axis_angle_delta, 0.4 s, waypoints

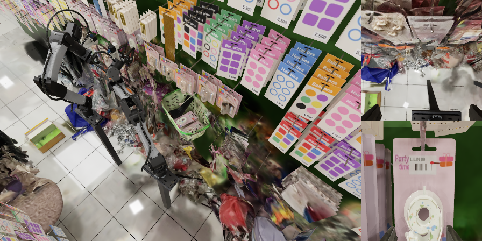R 333 173 1201, 91 1 40, 1 -100 2, 53. L 195 362 1111, 47 2 -88, 2 -100 -1, 93. Camera -260 -670 2002, 42 34 -84, 63 -78 0

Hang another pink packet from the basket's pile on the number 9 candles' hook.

right position: -6.7 -3.2 0.2; rotation: -0.04 0.68 0.73 8.7; gripper: 5.3
